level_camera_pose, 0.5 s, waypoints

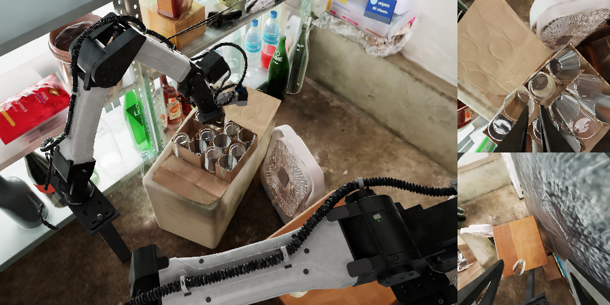R 274 550 174, 52 83 19, 33 1 -94, 94. L -23 868 695, 36 93 7, 22 -1 -98, 17. Camera 960, 0 83 56, 100 0 0
R569638293552583519533501406094 L494717424536593507522499402017

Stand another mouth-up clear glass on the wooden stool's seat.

R569638294552583519533501406094 L494723424536593507522499403018
